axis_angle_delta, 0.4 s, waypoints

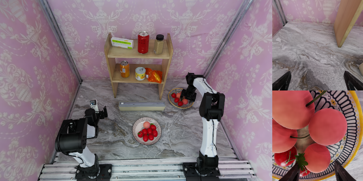R 461 -330 54, 1 0 -100, -41 -91 0, 60. L 385 333 81, 93 3 -36, 5 -100 5, 94. Camera -135 73 885, 65 -1 -76, -2 -100 0

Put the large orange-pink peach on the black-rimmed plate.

right position: 0.7 -0.1 -1.5; rotation: 0.00 -1.00 0.00 1.5; gripper: 6.0
left position: 0.0 0.0 0.0
